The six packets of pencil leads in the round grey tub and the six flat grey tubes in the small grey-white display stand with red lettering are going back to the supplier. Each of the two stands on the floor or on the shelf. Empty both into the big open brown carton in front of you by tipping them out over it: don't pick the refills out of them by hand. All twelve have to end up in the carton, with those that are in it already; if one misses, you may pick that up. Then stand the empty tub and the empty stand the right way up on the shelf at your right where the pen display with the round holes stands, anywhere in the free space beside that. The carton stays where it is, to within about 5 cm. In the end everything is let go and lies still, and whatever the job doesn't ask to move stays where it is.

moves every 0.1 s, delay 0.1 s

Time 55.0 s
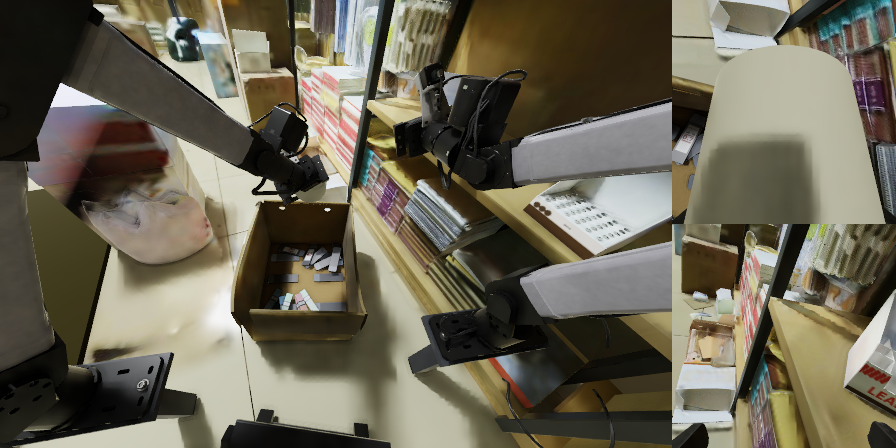C548 R548550377488520597592465518091 L493594369541573555580442518085

R469522462496478483500 L516452497479506477490
R470523461496477483500 L516454496478507477490
R471525461496477483500 L515459493477507478490
R471525462497477483500 L514464491476507479490
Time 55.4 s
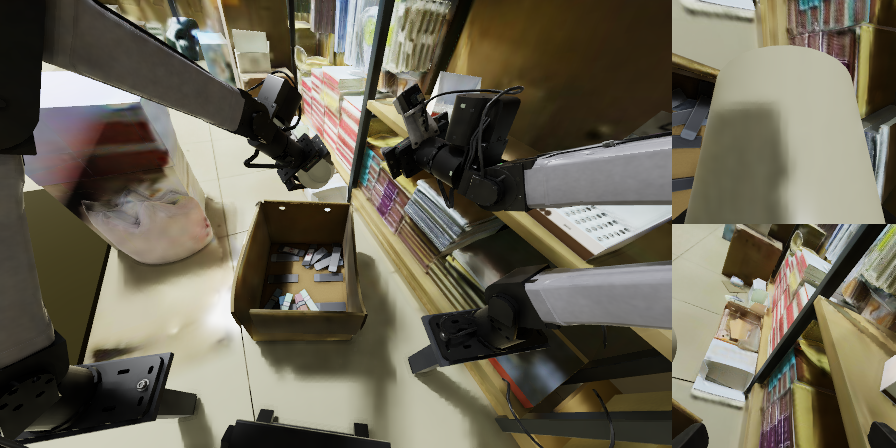C548 R539555366473526593579451537091 L497583370556573540568432527085

R471525461497477483500 L513471490475507480490
R471524463498477483500 L512477488473508481490
R472521464499477484500 L511477488472508481490
R470514475500478486500 L511473488473508480490
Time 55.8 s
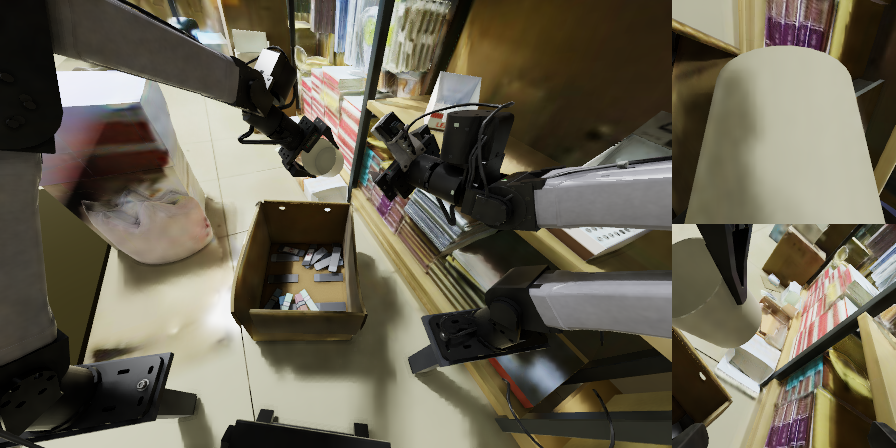C548 R530561356459532585560440552091 L501575370570568522558428538085

R468509485500480488500 L510471487473508480490
R471499498502485493500 L509472486475507482490
R475490507504489498500 L507476487478506484490
R480481510506492502500 L505480488482505487490
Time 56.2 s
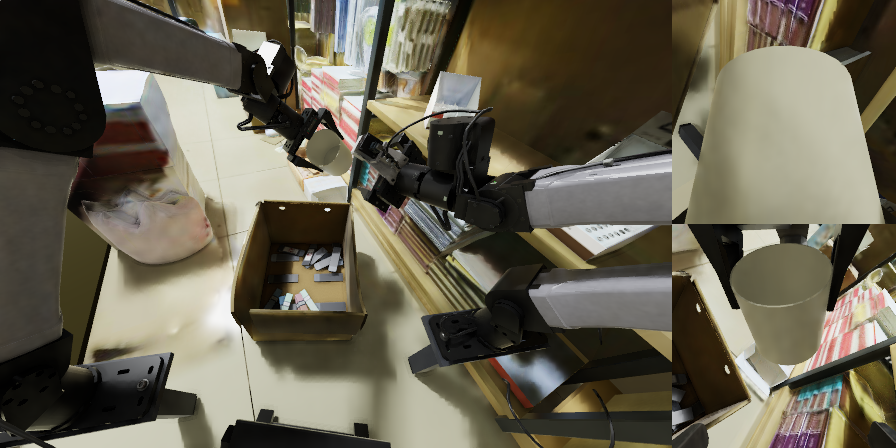C548 R523566352450539578543433561091 L504569369580559505549429550085

R485479512507495504500 L503482490485504489490
R489479514506497504500 L502483493488504490490
R492481514505498504500 L501484495490503491490
R493485511503498504500 L500485497493502493490
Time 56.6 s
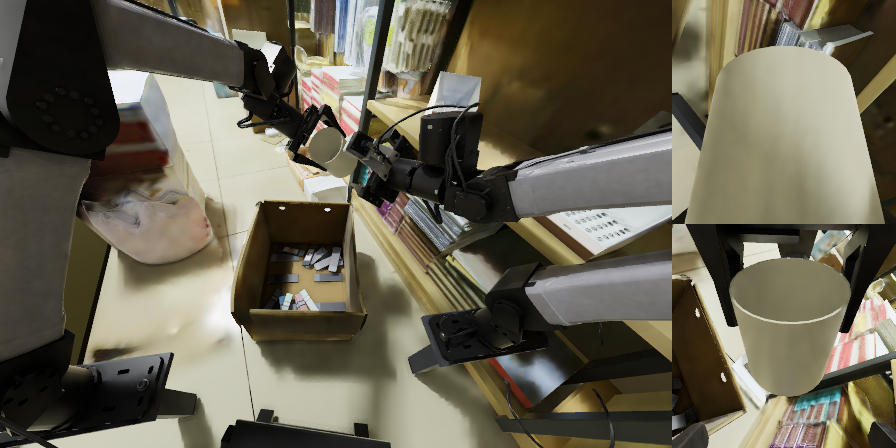C548 R520565355448538577540431561091 L506566366584554496546432557085

R495490509502498503500 L499487498494502494490
R495491507501498503500 L499488500495502495490
R495493507501499503500 L499489500496502495490
R495492508501499503500 L498490500497501495490
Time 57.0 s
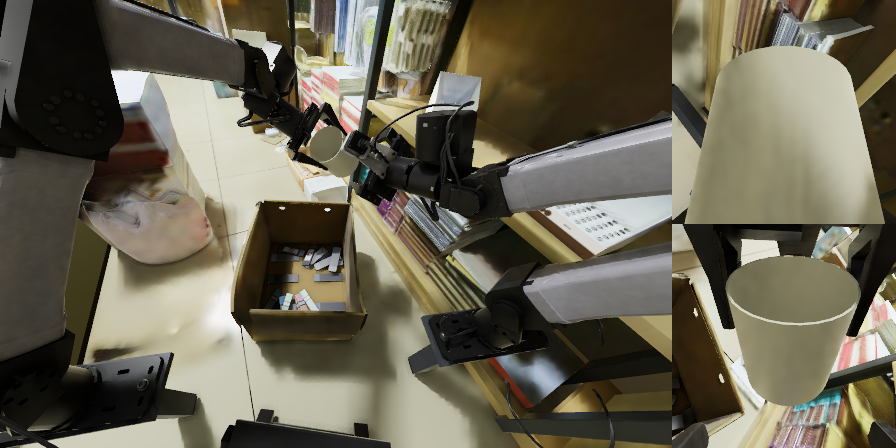C548 R519566357448539577539431561091 L506565366585552494545433559085

R495492508501499503500 L497491499497501495490
R496490507501499504500 L497491499497501495490
R496487506502499504500 L497491499497501495490
R496486506502499504500 L497491499497501495490
